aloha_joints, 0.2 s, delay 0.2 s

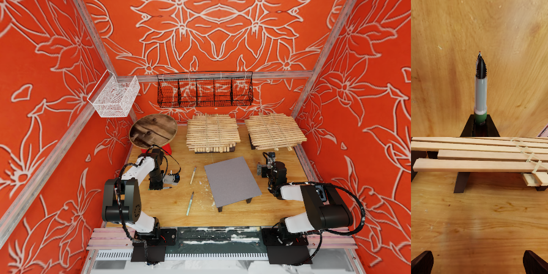R joints 5 82 17 38 9 -3, 356 -296 73, 89 -7 -46, -2 -99 11, 93. L joints -2 87 54 -63 -4 81, 222 310 64, -9 7 -99, -99 -13 8, 10. Camera -159 35 909, 66 2 -75, 0 -100 -3
[-0.030, 1.518, 0.948, -1.097, -0.072, 1.417, 0.11, 0.093, 1.434, 0.297, 0.661, 0.160, -0.050, 1.00]

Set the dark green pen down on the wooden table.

[0.176, 1.658, 0.915, -0.806, -0.005, 1.667, 0.00, 0.093, 1.434, 0.297, 0.661, 0.160, -0.050, 1.00]
